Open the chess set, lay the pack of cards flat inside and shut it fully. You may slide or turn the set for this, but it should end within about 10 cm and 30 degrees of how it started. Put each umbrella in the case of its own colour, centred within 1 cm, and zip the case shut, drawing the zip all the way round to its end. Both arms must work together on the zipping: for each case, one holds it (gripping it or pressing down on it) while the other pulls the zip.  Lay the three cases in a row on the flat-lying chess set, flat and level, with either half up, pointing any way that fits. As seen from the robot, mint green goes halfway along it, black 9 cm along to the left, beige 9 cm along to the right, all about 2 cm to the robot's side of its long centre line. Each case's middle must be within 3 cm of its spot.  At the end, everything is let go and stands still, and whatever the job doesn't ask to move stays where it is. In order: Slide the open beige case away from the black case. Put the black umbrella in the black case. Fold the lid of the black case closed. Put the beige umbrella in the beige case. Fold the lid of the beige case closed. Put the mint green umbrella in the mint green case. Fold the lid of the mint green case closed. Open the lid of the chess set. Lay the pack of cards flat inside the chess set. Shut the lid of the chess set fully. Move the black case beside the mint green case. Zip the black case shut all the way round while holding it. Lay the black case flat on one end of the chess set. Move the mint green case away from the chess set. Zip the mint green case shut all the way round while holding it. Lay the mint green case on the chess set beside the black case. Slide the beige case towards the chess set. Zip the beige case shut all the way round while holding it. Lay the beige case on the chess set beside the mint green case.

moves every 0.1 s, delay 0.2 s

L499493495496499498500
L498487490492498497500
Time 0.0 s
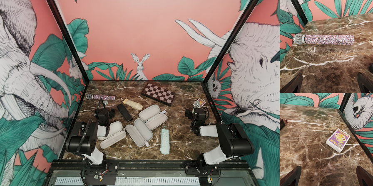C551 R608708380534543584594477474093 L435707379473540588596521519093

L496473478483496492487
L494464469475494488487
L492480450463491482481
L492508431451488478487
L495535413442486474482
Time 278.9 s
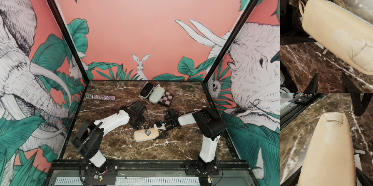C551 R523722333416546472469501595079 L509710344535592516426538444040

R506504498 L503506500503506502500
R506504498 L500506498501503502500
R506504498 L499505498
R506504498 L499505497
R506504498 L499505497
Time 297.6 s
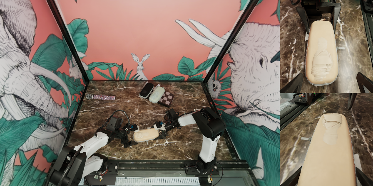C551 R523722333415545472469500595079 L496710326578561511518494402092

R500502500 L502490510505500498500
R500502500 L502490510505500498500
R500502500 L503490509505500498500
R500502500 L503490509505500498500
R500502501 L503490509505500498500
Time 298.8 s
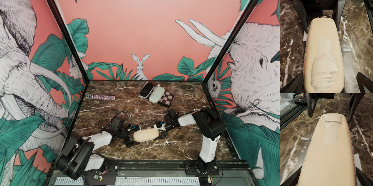C551 R523722333415545472469500595079 L501718328579561511518494402092

R500502500 L509512516507496498500
R500502500 L507504516507496498500
R500502500 L503503511505496500500
R500502500 L500502507502496501460
R500502500 L500502506501496501460
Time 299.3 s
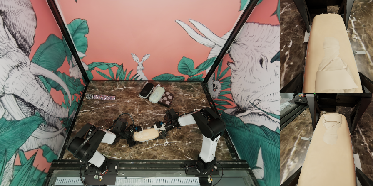C551 R523722333415545472469500595079 L504723331580558514519498402092

R500502499 L499502507501496501460
R500502499 L499502507501496501460
R500502499 L499502507501496501460
R500502499 L499502507501496502490
R500502499 L499502507501496502490
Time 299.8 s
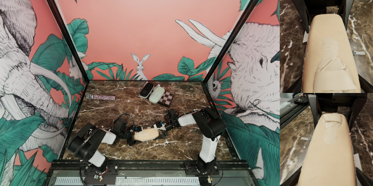C551 R523722333415545473469499595079 L504723330580558514518499402079

R500502499499499499515 L498503504500496502490
R500502499499499499515 L498504501500496502490
R500502499499499499514 L498504501500496502490
R498498496499498502500 L498504502500497502490
R500489497499498502500 L498504502499497503490
R503480497499498502500 L498504501499497503490
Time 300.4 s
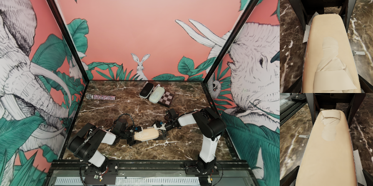C551 R524723334416548474471500596093 L504723330581557515519499402079

R509460498499498502500 L498504501499497503490
R511441499499497504500 L498504501499497503490
R505436496495498501500 L498504501499497503490
R498441490489500497500 L498504501499497503490
R492461479478505486492 L497504501500498502490
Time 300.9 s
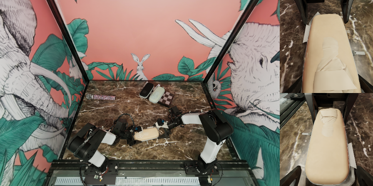C551 R529714337419555479475501597093 L504723330580558515520498402079

R486475472469510477492 L497504501500498502490
R482482470468518471489 L497504501500498502490
R482484472471525468493 L497504501500498502490
R484485475475532467490 L497504501500498502490
R484485479479536467494 L497504501500498502490
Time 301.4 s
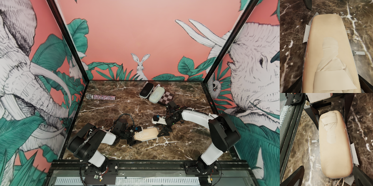C551 R527709331439575473496531595079 L504723330580558515520498402079

R483487481485541468490 L497504501500498502490
R483489481489544469493 L498504501
R483491481496548474490 L498503501
R482491483501552479493 L498503501
R481492484507554486489 L498503501
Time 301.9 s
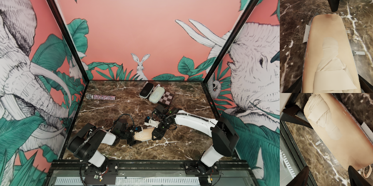C551 R523710324474596487560527575062 L504723330580557516520499402079

R479490486511556491493 L498503501
R476491488516556499490 L498503501
R475493489519556505493 L498503501
R475501489520553512490 L498503501
R475508489520550516494 L498503501
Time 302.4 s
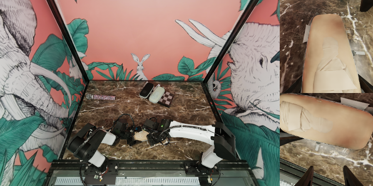C551 R521710318492598516594503533047 L504723330580557516520499402079

R480512492514538516495 L498503501
R482510494509528514500 L498503500
R484504497504517512500 L498503501
R485501496501509509500 L498503501
R486501492498503506500 L498503500
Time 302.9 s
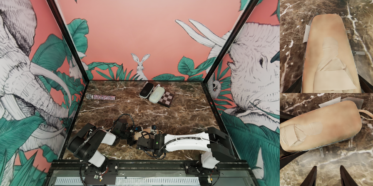C551 R518713318495590543599511490039 L504723330580557516520499402079

R488502489496499504500 L498503500
R488503488495498503500 L498503501
R488503488495497503500 L498503500
R488503488495497503500 L498503501
R488503488495496503500 L498503500
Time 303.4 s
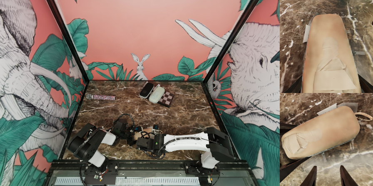C551 R518712319494589545598514484039 L504723330580557516520499402079

R488503488495496503500 L498503501
R488503488495496503500 L498503501
R488503488495496503500 L498503501
R488503488495496503500 L498503501
R489503488495496502500 L498503501
R491503491496497502500 L498503500
R493501494497498501500 L498503501
R494499496497499502500 L498503501
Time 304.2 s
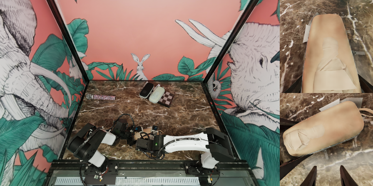C551 R516713317492590544598515486039 L504723330580557516521499402079

R495499496497499501500 L498503501
R495499496 L498503501
R495498497 L498503501
R495498497 L498503501
R495498497 L498503500
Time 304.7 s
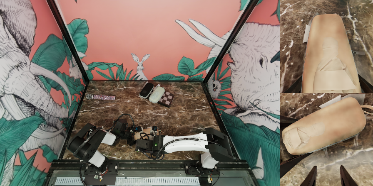C551 R516713316492590543598515486039 L504723330580557516521499402079

R495498497 L498503500
R495498497 L498503500
R496498498 L498503500
R498498498 L498503501
L498503501
L498503501
L498503500
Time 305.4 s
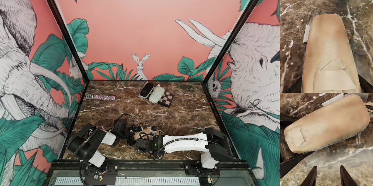C551 R515713316491591541598516486039 L504723330580557516521499402079

R499506502500498500493 L498503500
R499513505500497500493 L498503501
R499513505 L498503501
R501517506 L498503501
R501517507 L498503501
R502517507 L498503501
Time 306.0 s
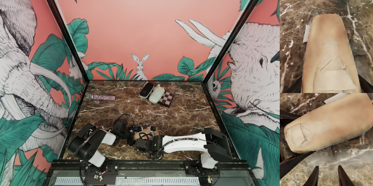C551 R514715316490591541598516489033 L504723330580557516521499402079

R502515506 L498503500
R502514505 L498503500
R502513506 L498503500
R503514506 L498503501
R504515506 L498503501
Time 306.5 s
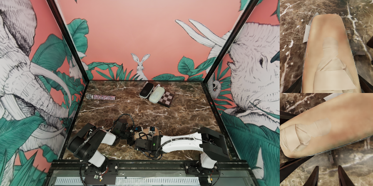C551 R513720318489591541598517489033 L504723330580557516521499402079

R504512505 L498503500
R504509504 L498503500
R504507503 L498503501
R504506502 L498503501
R505506502 L498503501
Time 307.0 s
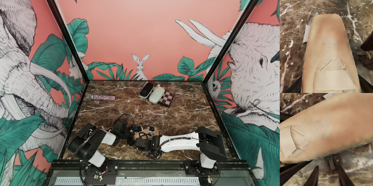C551 R513721318489591541598517489033 L504723330580557516521499402079

R506506502 L498503501
R506506502 L498503501
R506506502 L498503501
R506506502 L498503501
R506506502 L498503500
R505505502 L498503500
R502503501 L498503501
L498503501
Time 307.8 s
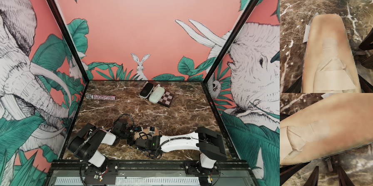C551 R514723319490591541598516489033 L504723330580557516521499402079

L498503501
R500501500500500500468 L498503501
R500501500500500500468 L498503501
R501501500500500500488 L498503500
L498503500
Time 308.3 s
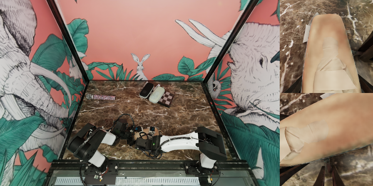C551 R514723319489591541598516489004 L504723330580557516521499402079

L498503501
L498503501
L498503500
L498503501
L498503501
L498503501
L498503500
L498503500
L498503500
L498503500
R505500499500493499505 L498503501
R510499497500486499500 L498503500
R514499497500479499500 L498503500
R516498496499476499500 L498503500
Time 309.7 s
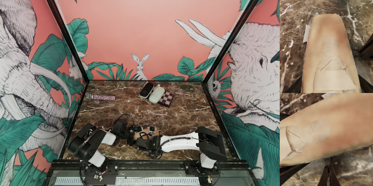C551 R514723319486590541598517494004 L504723331580558516521499402079

R517498496499473498500 L498503500
R517498495499471497500 L498503500
R516498495499470497500 L498503500
R516498494499469497500 L498503500
R520498496499473497500 L498503500
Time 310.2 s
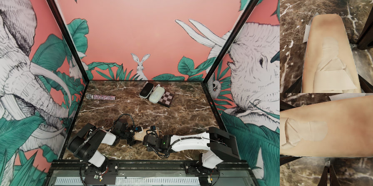C551 R519723320474590536595519523004 L504723331580558516520499402079

R525498497499477497500 L498503500
R527498498499480497500 L498503500
R528498499499481497500 L498503500
R524498499499477497500 L498503500
R520498498499473497500 L498503500
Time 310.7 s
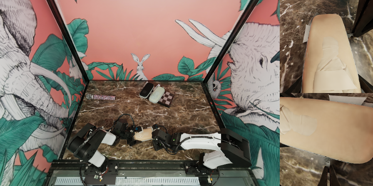C551 R527723322466590529587518546004 L504723331580558516521499402079

R516498499499470498500 L498503500
R515498498499469498500 L498502500
R514498499499468498500 L498502500
R513498499499468499500 L499502500
R511498500499467499500 L499502500
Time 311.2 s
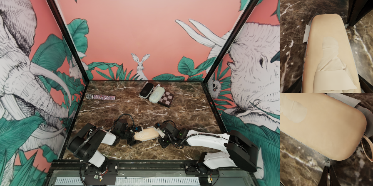C551 R534723324461590517570518569004 L504723331580558516521498402079

R509497500499467499500
R507497501499466499500 L499502500
R508497502499467499500 L499502500
R509497505499468499500 L499502500
R509497507499468499500 L499502499
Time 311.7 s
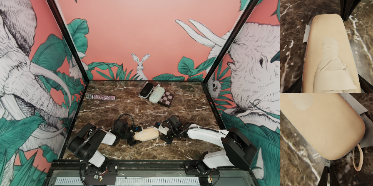C551 R538723327457590503542517589004 L504723331580558516521499402079

R508497510499469499500 L499502499
R508497511499469499500 L499502499
R506497512499470499500 L499502500
R506497512499470499500 L499502500
R504497513499480499500 L499502500
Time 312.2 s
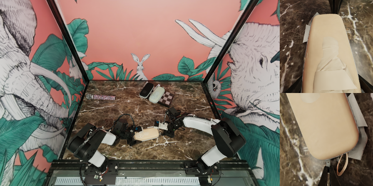C551 R539723334459590488509517598004 L504723331580558516521499402079

R503496515499489499500 L499502500
R502496515499490499500 L499502500
R501496517499487499500 L499502500
R499496517499483499500 L499502499
R498496515499481499500 L499502499
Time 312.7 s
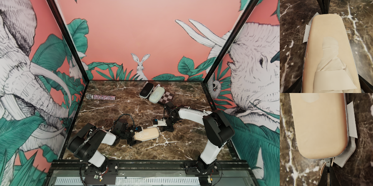C551 R538723340462590479488517598004 L504723331580558516521499402079

R497496513499480499500 L499502499
R496496512499480499500 L499502499
R495496510499479499500 L499502499
R493496509499479498500 L499502499
R492496508500480498500 L499502498
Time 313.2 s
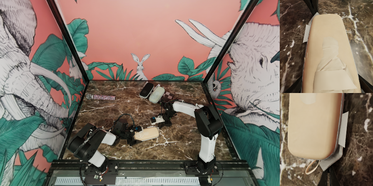C551 R536723345468590470464518592004 L504723331580558517522499402079

R491496507500480499500 L500502498
R491496505500480499500 L500501497
R491496505500480499500 L500502497
R489496504500481499500 L499502497
R489496504500484499500 L499502497
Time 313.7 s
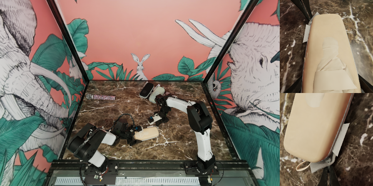C551 R532723348477590462443519580004 L504723331580558518523499403079

R491496502500487499500 L499501497
R492496502500492499500 L500501496
R489496502501496500500 L500502496
R486496502 L500502496
R484496503 L500501497
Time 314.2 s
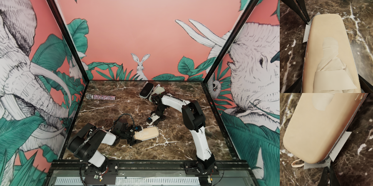C551 R530723349484590459431520570004 L504723331580558518523499403079

R483496503 L500501497
R483496503 L500501497
R483496503501501503500 L500502496
R483496503501501504500 L500501497
R483496502501501504500 L500501497
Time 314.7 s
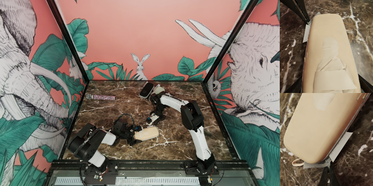C551 R530723349487590458431522569004 L504723332579558518523499403079

R483496502501501504500 L500501497
R483496502501501504500 L500501496
R483496502501501504500 L500501496
R483496502501501504500 L500501497
R483496502501501504500 L500501497
R484496502501502504500 L500501497
R484496502501502504500 L500501496
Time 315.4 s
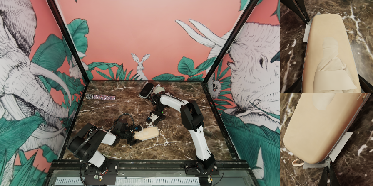C551 R530723349488590458431522568004 L504723332579558518523499403079

R484496502501502504500 L500501496
R489498501501501505514 L500501496
R494499501501501505513 L500501497
R496499499500501504520 L500501497
R500497494498501502512 L500501496
R500494493497502502506 L500501496
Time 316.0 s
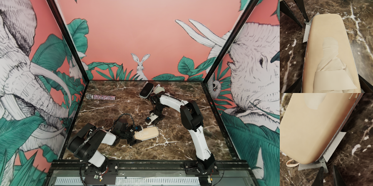C551 R528724351486591462430518569024 L504723332579558518523499403079

R501493492497502501500 L500501496
R501493492497502501500 L500501497
R501493492497501501500 L500501497
R502482494497501501500 L500501496
R503471496497501501500 L500501496
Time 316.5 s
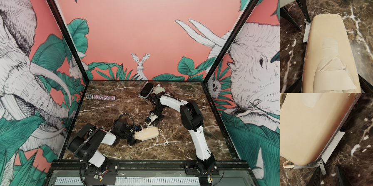C551 R528725351485591462430518569028 L504723332579558518523499403079

R507456498497501501500 L500501496
R511443500496501501500 L500501497
R526442496496501500531 L500501497
R539445492495501500531 L500501497
R551451487494500499540 L500501496
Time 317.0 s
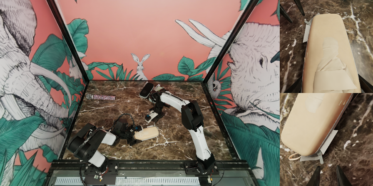C551 R530714355483592463431516570050 L504723332579558518523499403079

R555456486495499499531 L500501496
R555460484499511498523 L500492496
R554463483502524496508 L500483497
R550463486506538496500 L500463497500503498490
R545463494510547496500 L503445497500503495490
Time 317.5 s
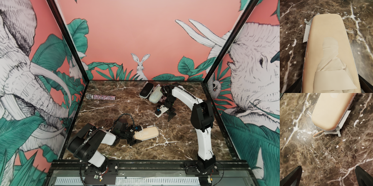C551 R548703354480591464439517577092 L503722331578560519524499403079

R542469498511553497500 L507429499501505492490
R541474500510556498500 L514413503504506487490
R540478500510557500500 L521407512506505486490
R540480501509558502500 L525409514506504486490
R540482500510558505500 L534417528504499489490
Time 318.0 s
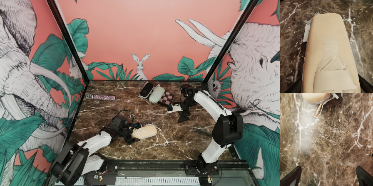C551 R565693352470595493497506600093 L500707331574565520528497404079

R540483500510558507500 L542422540504495491490
R541486500511558510500 L552434554505490492490
R540486501512557512500 L557444564507486491490
R538488501512554513500 L559453569508483490490
R535489502513551513500 L562453574510482488490
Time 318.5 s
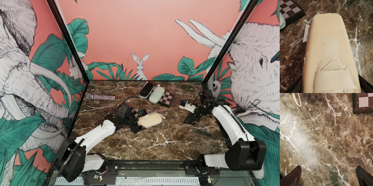C551 R581689351471592527564497577093 L511694346566571526540497408079

R526490504511539511500 L567447578514481485490
R518491505509528508500 L571441581516480482490
R511491507507516505500 L573438580518479479490
R506493505505510503500 L574438579518479478490
R504493503504506502500 L571448574518479477490
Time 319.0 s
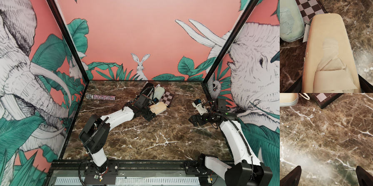C551 R591687352478585547591500541093 L528697371549576543563503422079

R503494502504504501500 L569458570517480476490
R503494501504503500500 L559464558516484477490
R503494501503502500500 L552465549516488477490
R503494500503502500500 L541455536515492477490
R503494500503502500500 L536446529515496477490
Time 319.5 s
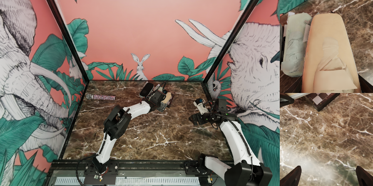C551 R592687352479585549593502538093 L544705391537572560580508441079

R502494500503502500500 L530443522513499479490
R502494500503502500500 L528442520513500480490
R502494500503502500500 L528442518513501480490
R502494500503502500500 L528443517513502481490
R502494500503502500500 L529443516513503481490
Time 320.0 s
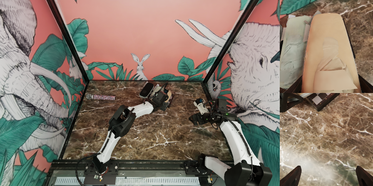C551 R592687352479585549593502538093 L546706394535569564584508446079

R502494501503502500500 L529443516512503481490
R502496501 L529443516512503480490
R501499501 L529443516512503480490
L529443515512503481490
L529443515512504481490
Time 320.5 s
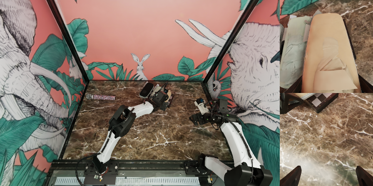C551 R592686352479584551593501536093 L546706395534569564584508447079

L529443515512504481490
L529444515512504481490
L529444515512504481490
L529444515512504481490
L529444515512504481490
L529444515512504481490
L527447513512504482490
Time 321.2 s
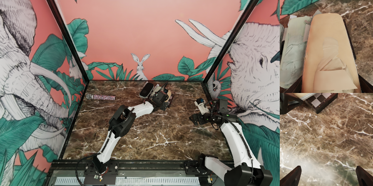C551 R592686352480583551593501536093 L546705395535568564584508447079

L523455511511503484490
L517466508509502488490
L513471506507502490490
L513472505507502490490
L513472505507502490490
